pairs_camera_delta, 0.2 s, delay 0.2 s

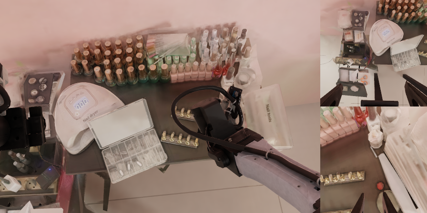R 156 44 810, 16 -22 96, 94 32 -8, 24. L -265 37 548, -5 -1 100, 99 -11 5, 92. Camera 823, 0 -45 -89

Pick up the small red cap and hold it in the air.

R: position x=+9 y=+9 z=+27 rotation rx=-1.1 ry=+1.5 rz=+0.0 grip=-1
